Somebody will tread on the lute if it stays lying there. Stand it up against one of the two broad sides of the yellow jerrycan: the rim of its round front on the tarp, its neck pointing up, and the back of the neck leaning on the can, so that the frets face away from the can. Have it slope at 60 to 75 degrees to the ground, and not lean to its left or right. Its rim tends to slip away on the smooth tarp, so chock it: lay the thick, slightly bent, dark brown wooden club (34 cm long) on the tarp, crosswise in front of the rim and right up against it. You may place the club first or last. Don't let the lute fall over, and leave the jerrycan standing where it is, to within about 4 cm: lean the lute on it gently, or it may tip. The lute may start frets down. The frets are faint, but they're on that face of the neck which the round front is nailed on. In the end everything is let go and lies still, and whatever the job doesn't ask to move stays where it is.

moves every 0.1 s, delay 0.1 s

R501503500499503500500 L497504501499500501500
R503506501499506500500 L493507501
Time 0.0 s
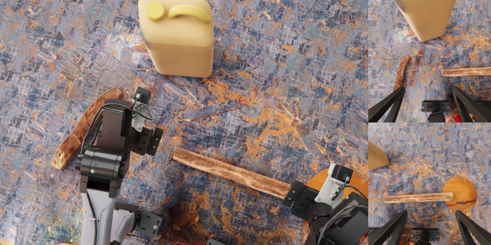C582 R578707240519587546592501461092 L472709280518589543592500462092

R506515502498513500500 L484518503496501503500
R510523503497520500500 L476526505494502504500
R514529503498528499500 L469533507493504504500
R518530502499535497500 L467538509492506504500
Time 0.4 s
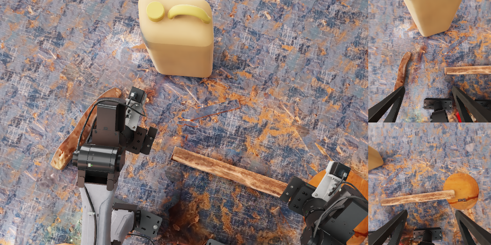C582 R578713240521589540588501452092 L466714280513591538593501464092

R519532499500539495500 L465542510491508504500
R519531497502541493500 L464543510491509504500
R519533494503542492500 L464543509492509503500
R519533493504543490500 L463543508492510503500
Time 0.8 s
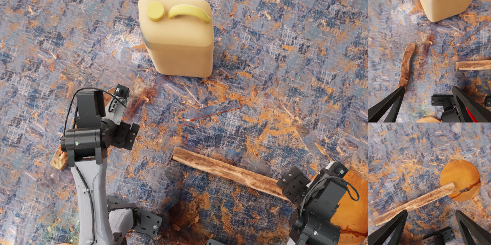C582 R581727240532591525568496427092 L453728282509596526593502462092

R519533491505543489500 L462543507492510503500
R518535490505543489500 L461544507492510503500
R518538489505543489500 L459545506492509504500
R516542488504543489500 L457546504492509504500
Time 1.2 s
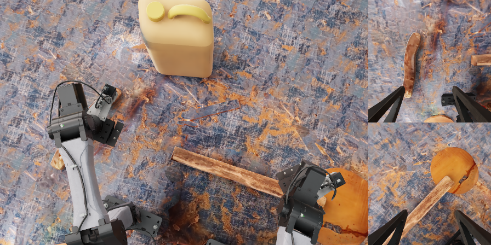C582 R584741237545589511536493407092 L440742283507598516591500458092

R515543487504542488500 L456547503491509505500
R514543485503542487500 L455548501491508505500
R512538485503538487500 L458545500491508505500
R511534484503535487500 L461541498492508505500
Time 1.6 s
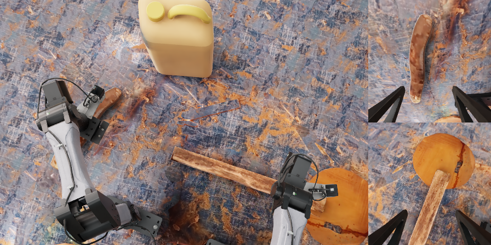C582 R587756234551586492498492400092 L426757285504600507589500453092

R508523486503527488500 L471530497493507504500
R507516487502521490500 L480523496494506503500
R505507490500513492500 L490513495496504501500
R504502491499508494500 L495508494496503500500
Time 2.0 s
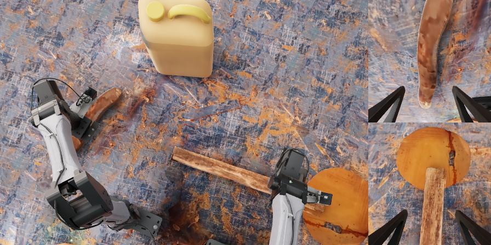C582 R588765232553583483473498404092 L417765286500600503586501449092

R503500491497505495500 L498506493496502499500
R502500490496503496500 L499506492496501499500
R502500490495502496500 L500506492496501499500
R501500489494502497500 L500506492496500499500
